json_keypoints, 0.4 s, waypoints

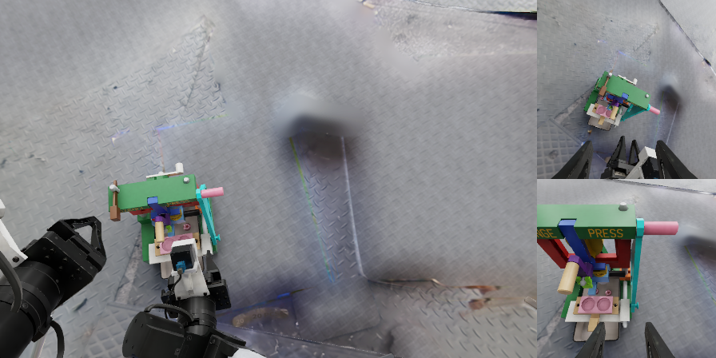R 299 28 211, 85 -11 -51, -12 -99 0, 37. L 323 137 427, 66 -16 -73, 22 -89 39, 59. Camera 165 -64 875, 34 -10 -93, -29 -96 0
{"right": {"points": [196.5, 40.8, 272.5, 302.5, 56.4, 211.4, 295.4, -0.4, 211.3]}, "left": {"points": [243.6, 156.2, 515.4, 331.8, 102.2, 442.8, 314.4, 172.8, 412.1]}}

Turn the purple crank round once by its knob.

{"right": {"points": [196.3, 37.9, 275.4, 302.6, 53.5, 214.7, 295.5, -3.4, 214.8]}, "left": {"points": [243.6, 156.3, 515.5, 331.9, 101.8, 443.2, 314.4, 173.3, 412.2]}}
